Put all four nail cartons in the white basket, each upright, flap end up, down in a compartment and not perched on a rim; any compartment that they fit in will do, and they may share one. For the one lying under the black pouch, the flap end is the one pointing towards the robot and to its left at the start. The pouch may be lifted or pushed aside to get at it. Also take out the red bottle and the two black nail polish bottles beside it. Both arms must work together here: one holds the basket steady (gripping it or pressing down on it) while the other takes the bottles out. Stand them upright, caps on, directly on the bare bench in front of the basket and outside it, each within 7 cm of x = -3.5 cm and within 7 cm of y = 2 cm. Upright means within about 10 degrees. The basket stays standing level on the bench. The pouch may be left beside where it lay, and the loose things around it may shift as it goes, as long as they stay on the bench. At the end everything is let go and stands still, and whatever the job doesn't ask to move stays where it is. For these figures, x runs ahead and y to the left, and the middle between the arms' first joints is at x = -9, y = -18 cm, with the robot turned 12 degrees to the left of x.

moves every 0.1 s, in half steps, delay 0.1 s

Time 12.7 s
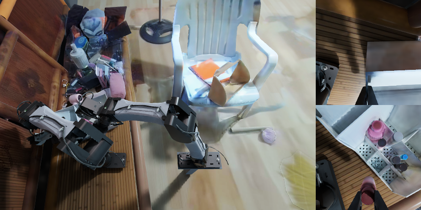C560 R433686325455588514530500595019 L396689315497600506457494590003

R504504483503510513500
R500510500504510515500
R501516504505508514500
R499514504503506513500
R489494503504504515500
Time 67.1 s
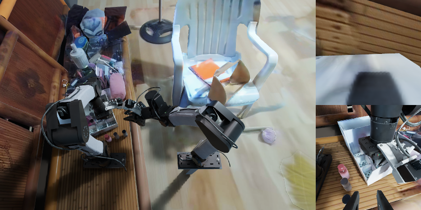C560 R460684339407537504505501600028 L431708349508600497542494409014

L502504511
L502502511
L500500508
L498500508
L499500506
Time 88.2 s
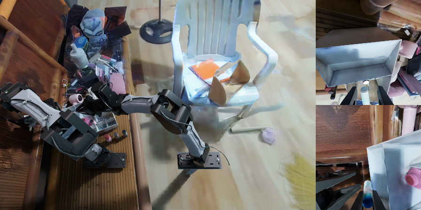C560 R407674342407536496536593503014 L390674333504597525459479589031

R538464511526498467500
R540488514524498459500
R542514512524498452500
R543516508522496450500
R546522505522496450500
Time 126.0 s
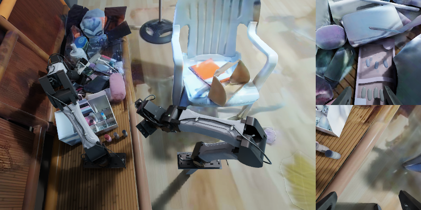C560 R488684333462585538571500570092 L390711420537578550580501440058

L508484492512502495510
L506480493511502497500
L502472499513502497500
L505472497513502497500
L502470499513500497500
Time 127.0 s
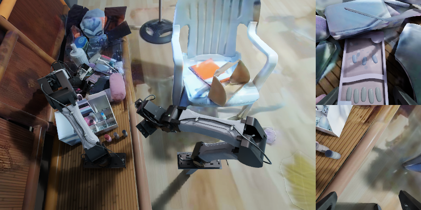C560 R488684333462585538571500570092 L394716415542573553580498440077

L501470496
L500472498
L500472498
L500472498
L500472498
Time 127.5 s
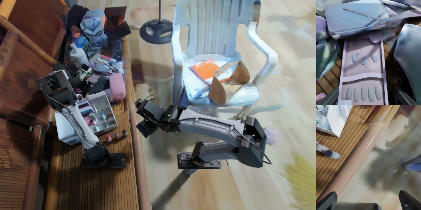C560 R488684333462585538571500570092 L394716415542573554580498440077

L500474500
L500478500
L500490500
hold
hold
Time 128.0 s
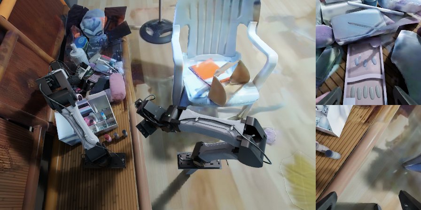C560 R488684333462585538571500570092 L394712415542571556580500440077

hold
L495506497
L491512494
L487516493
L490520491
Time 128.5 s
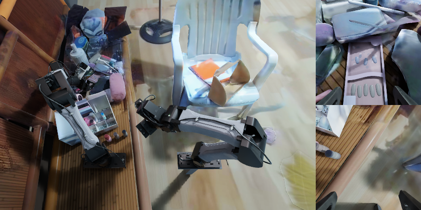C560 R488684333462585538571500570092 L393712415542571556581499441077

L494522492
L498526491498500500500
L498532489
L499532487
L497524495
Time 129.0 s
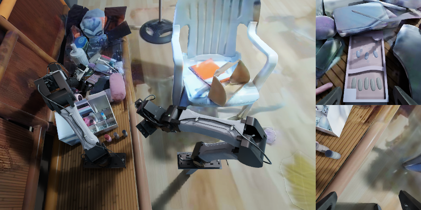C560 R488684333462585538571500570092 L392713413542572556581498442077

L498522500
L500520500
L502520500
L502520500
L501518502
L499516504
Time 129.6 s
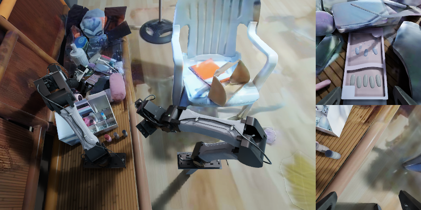C560 R488684333462585538571500570092 L391714412542572556582497442077

L501516502
L502516500
L502516499
L503514497
L502506499
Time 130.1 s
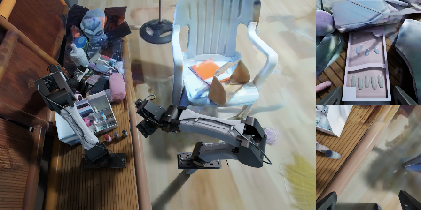C560 R488684333462585538571500570092 L391715413542571556581499441077

L502504499
L502504499
L502504499
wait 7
L500502498498500500495
L500502498498500500495
L500502498498500500495
L498500500500500500495
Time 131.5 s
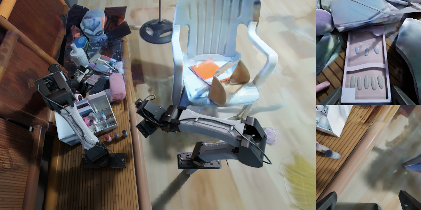C560 R488684333462585538571500570092 L391716413542571556581498441072

L498498500500500500495
L498498500500500502495
L500498500500500502495
L500498500500500500495
L498498500500500500495
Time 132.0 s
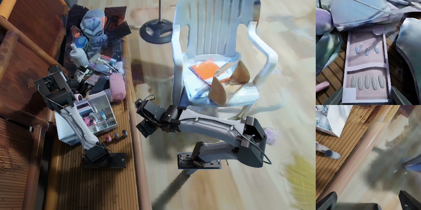C560 R488684333462585538571500570092 L391716413542571556581498441065

L498498500500500500495
L494472490501498502509
L489446479505496503500
L491440461502496500500
L495432445500498498500
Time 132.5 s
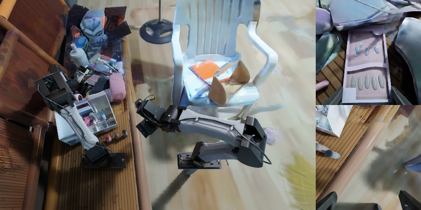C560 R488684333462585538571500570092 L391716410542572556581497442065

L476402453504496501500
L461374464509494506500
L474362455502482507500
L492356447498472510500
L524372444491468510500
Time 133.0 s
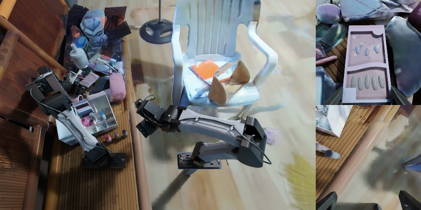C560 R488684333462585538571500570092 L387705401539573556585495447065

L543402440486464507500
L553428443481462504500
L539454464485472503500
L536452463485470504500
L535446459484466508500
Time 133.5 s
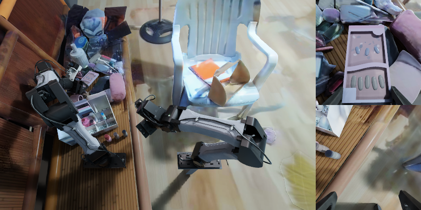C560 R488684333462585538571500570092 L396691391528579554593492463065

L546438447484464508500
L564414439483456512500
L573404429480450514500
L574396425480444514500
L563396425483438512500
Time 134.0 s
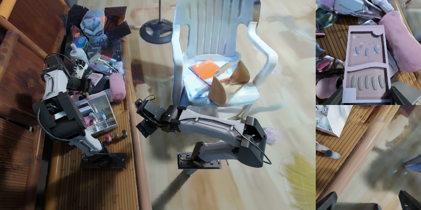C560 R488684333462585538571500570092 L412677381515587547598493481065

L543418422481436510500
L530428425484434508500
L507442446491448510500
L505446444494448509500
L508446440494446509500
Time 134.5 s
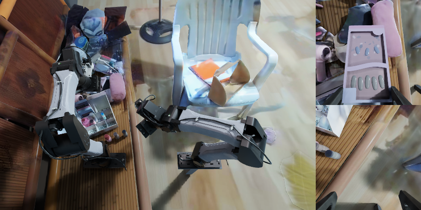C560 R488684333462585538571500570092 L422670369504594535600493507065

L518442432492444508500
L521440429492442508500
L520448427490450506500
L518456426490458506500
L508460440494468507500
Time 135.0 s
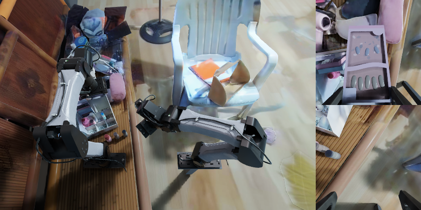C560 R488684333462585538571500570092 L430666358497598522595496530065

L501464447499476506500
L495466453501480506500
L492468455503486505500
L493470461505490505500
L493472468507492506500
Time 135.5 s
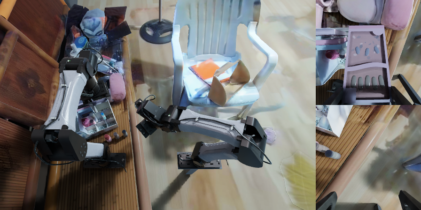C560 R488684333462585538571500570092 L433665350497599512592498540065

L493474476507492506500
L495476476507494506500
L493478476507494506500
L494478474509494504500
L494480474509494504500
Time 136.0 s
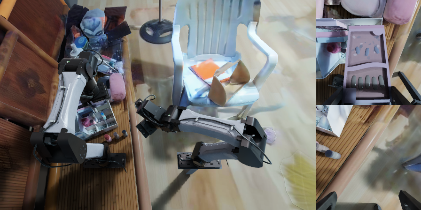C560 R488684333462585538571500570092 L434665346497600509591499541065

L493482478509496504500
L494486482507496504500
L493488486507496504500
L495488486507496504500
L495488486507496504500
L495488486507496504500
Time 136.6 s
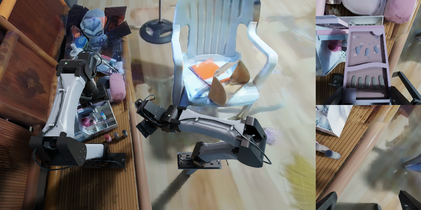C560 R488684333462585538571500570092 L434663345497599511591499541065

L495490488505496505500
L494496492
L492500498
L491500502
L493500502
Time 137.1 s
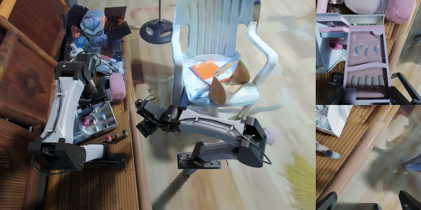C560 R488684333462585538571500570092 L434662343496599513590498543065

L496500501
hold
hold
hold
hold
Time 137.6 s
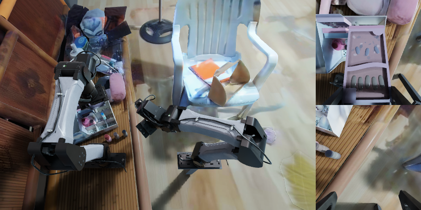C560 R488684333462585538571500570092 L433662343494599513590500543065

L501516513493504494500
L500532525488506491500
L495550530480506487500
L494560534477506484500
L494544544485506486500
L494526552495506486500
L495508554503506488500
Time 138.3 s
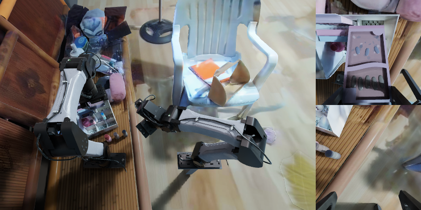C560 R488684333462585538571500570092 L429671346496600497590505543065

L494492558510504492500
L496482559516504494500
L495482554516504494500
L493484556515504496500
L489484561517504496500
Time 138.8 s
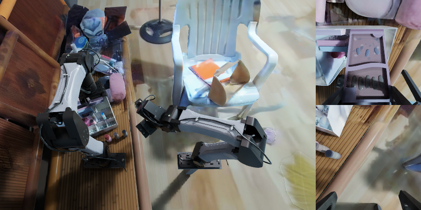C560 R488684333462585538571500570092 L427671351496600497590504543066

L489486563515506496500
L489486561515506496500
L492488560515506496500
L496490552515504496500
L496492550515504496500
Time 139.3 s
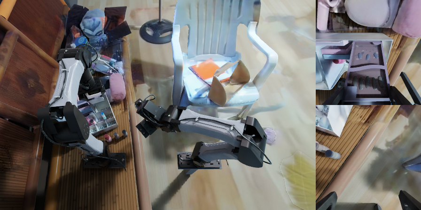C560 R488684333462585538571500570092 L426670356496600499590504543066

L496492550514504495500
L496490552514504495500
L493490554514504495500
L495492548514504495500
L498492541514504495500
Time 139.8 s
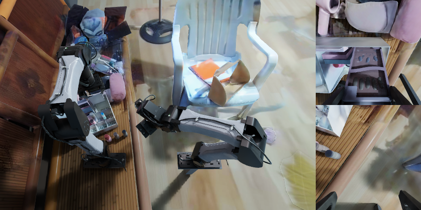C560 R488684333462585538571500570092 L425669360496600500590503543066

L499494537511504497500
L500494533511504497500
L500494533511504497500
L500494533511504497500
L501494529509504496500
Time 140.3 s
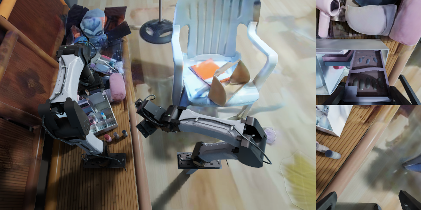C560 R488684333462585538571500570092 L424669361496600502590503543065

L501496523509504496500
L501498513505502497500
L503500505
hold
hold
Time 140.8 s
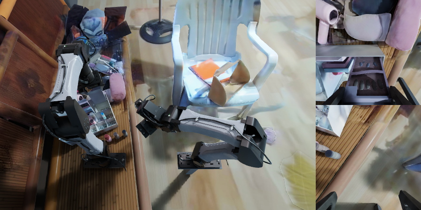C560 R488684333462585538571500570092 L424668365497600506591500542065

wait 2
L501500496
L501500496
L501500496
L501500496
hold
L503524495495500497507
L506548491489498495500
L508568483485498494500
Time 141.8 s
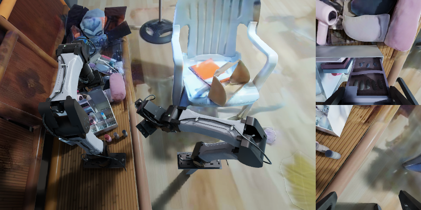C560 R488684333462585538571500570092 L424669365498600506591500542065

L508580477481498493500
L506570475487498495500
L504556476493498496500
L501548480
L500540484
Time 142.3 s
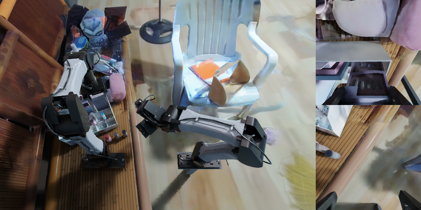C560 R488684333462585538571500570092 L425681362500600497591501542065

L499528487
L500522490
L500518492502498499500
L500518490
L501518486498498500500
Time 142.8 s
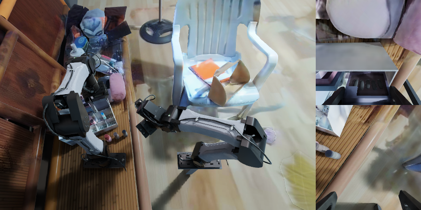C560 R488684333462585538571500570092 L425686362501600497591500542065

L501520480
L501520478494498499500
L501516478
L500510482
L500510484
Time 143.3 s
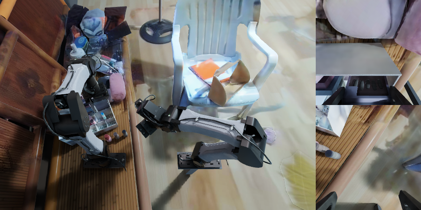C560 R488684333462585538571500570092 L425688361501600497591500542065

L500510482
L501506486
L501504488
L502504490
L502504490
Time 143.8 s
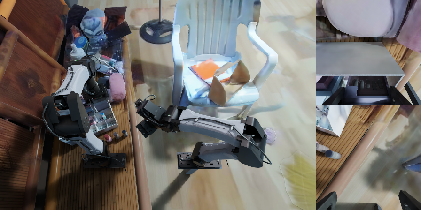C560 R488684333462585538571500570092 L425689360501600497591500542065

L502504492
L502504492
L501504494
L499504494
L501504494
L501504494
L501502494
L499502494
L499502494
L501502494
L501502494
L499502494
L499502494498500500514
L499502494498500500506
